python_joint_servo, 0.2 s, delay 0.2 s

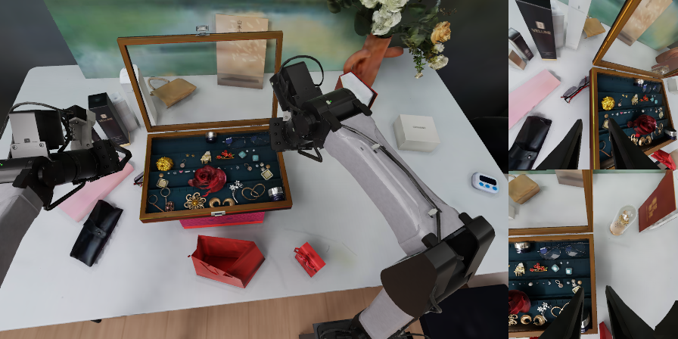R joints 22 101 104 -63 12 19, 413 -147 233, 51 0 -86, -1 -100 -1, 33. L joints 2 86 76 -39 21 -14, 408 237 214, 61 -33 -72, 0 -91 42, 37. Camera 22 -12 758, 51 -8 -86, -11 -99 3
right.servo_j([0.378, 1.770, 1.814, -1.101, 0.201, 0.340])
right.gripper.move(0.033)
left.servo_j([0.037, 1.510, 1.323, -0.678, 0.374, -0.252])
left.gripper.move(0.037)

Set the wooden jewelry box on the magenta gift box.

right.servo_j([0.377, 1.781, 1.812, -1.107, 0.201, 0.333])
left.servo_j([0.036, 1.510, 1.317, -0.667, 0.379, -0.258])
left.gripper.move(0.038)
